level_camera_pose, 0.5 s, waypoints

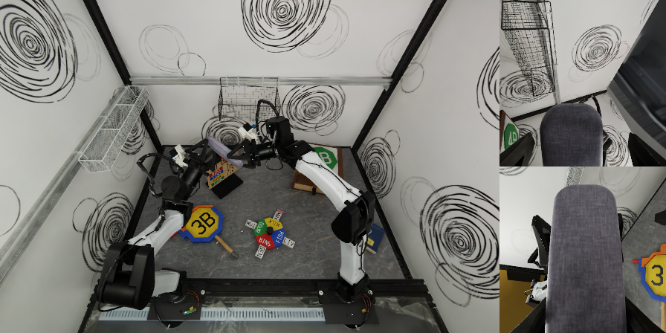R -52 534 477, -97 19 -16, 12 92 37, 63. L -137 521 515, 47 -40 78, -12 -91 -39, 94. Camera 894, 1 77 64, 100 -1 0
R487634369403519484512592537063 L466630379547460578488409461094

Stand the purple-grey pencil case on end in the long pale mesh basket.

R487634369403519484512592537057 L468631383546462580488408463094
